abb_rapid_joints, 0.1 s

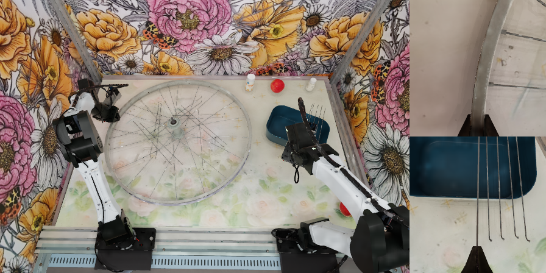R joints 14 71 44 -38 20 34, 283 -292 116, 47 -24 -85, -42 -91 2, 1. L joints 20 137 109 -48 18 35, 497 436 20, 32 -22 -92, -30 -95 12, 12. Camera -124 29 928, 51 1 -86, 2 -100 -1
T_ROB_R: MoveAbsJ [14.1,70.6,44.3,-38.4,19.6,34.1], vmax, fine, tool0;
T_ROB_R: g_MoveTo 0.9;
T_ROB_L: MoveAbsJ [20.3,136.9,108.6,-48.1,18.4,35.0], vmax, fine, tool0;
T_ROB_L: g_MoveTo 12.3;

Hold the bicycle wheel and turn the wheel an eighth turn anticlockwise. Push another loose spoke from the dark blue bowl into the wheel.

T_ROB_R: MoveAbsJ [14.7,70.1,45.9,-39.4,21.2,35.2], vmax, fine, tool0;
T_ROB_R: g_MoveTo 0.0;
T_ROB_L: g_MoveTo 7.6;
